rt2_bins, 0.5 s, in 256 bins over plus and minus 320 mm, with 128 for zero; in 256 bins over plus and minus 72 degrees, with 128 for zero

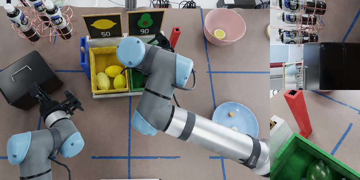R 569 -104 124, 33 -31 -89, -81 -58 -10, 62. L 463 363 110, 72 61 -34, -26 -22 -94, 74. Camera 229 -12 786, 33 -2 -95, -1 -100 2

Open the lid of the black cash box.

0 88 89 137 132 141 162 115 133 133 126 128 128 128 39
